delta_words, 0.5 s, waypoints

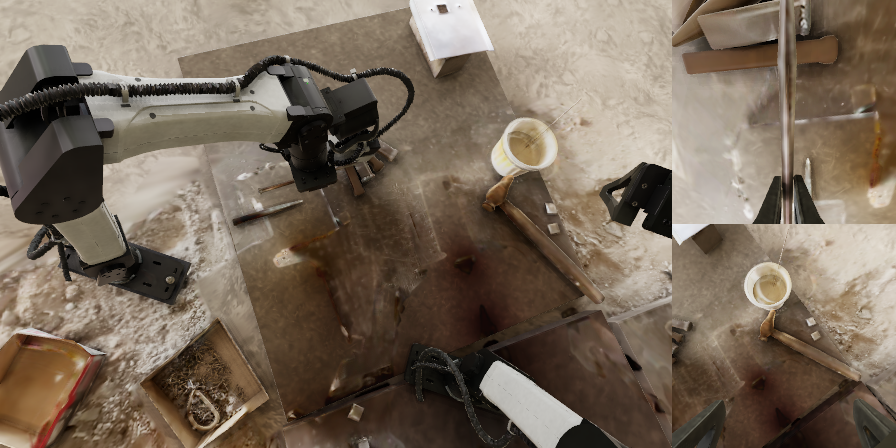R 432 397 137, 15 89 44, 95 0 -32, 93. L 28 627 251, 11 99 5, 28 1 -96, 9. Camera 701, 11 96 25, 99 -11 0

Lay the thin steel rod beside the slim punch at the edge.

R right 0 tipaway 0 open 1 L left 54 down 56 away 2 tipnear 4 ccw 3 tipleft 8 close 9
